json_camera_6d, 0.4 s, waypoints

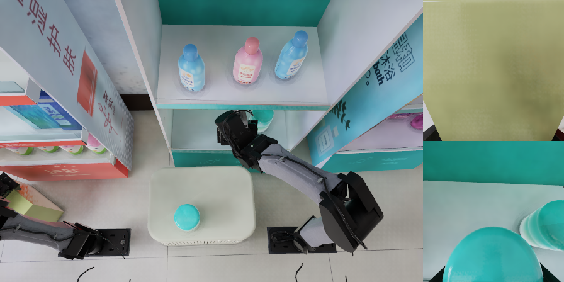R 75 -53 916, -4 -40 91, 100 -4 3, 74. L -655 188 916, -1 35 94, 55 -78 30, 91. Camera 955, 3 -34 -94
{"right": {"position": [0.075, -0.053, 0.916], "rotation": [-0.025, -0.914, -0.406, 0.999, -0.039, 0.026], "gripper": 0.074}, "left": {"position": [-0.655, 0.188, 0.916], "rotation": [-0.834, -0.520, 0.183, 0.551, -0.780, 0.297], "gripper": 0.091}}

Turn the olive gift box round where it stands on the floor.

{"right": {"position": [0.074, -0.052, 0.916], "rotation": [-0.019, -0.912, -0.409, 0.999, -0.034, 0.028], "gripper": 0.058}, "left": {"position": [-0.654, 0.188, 0.922], "rotation": [-0.837, -0.521, 0.169, 0.547, -0.780, 0.303], "gripper": 0.092}}
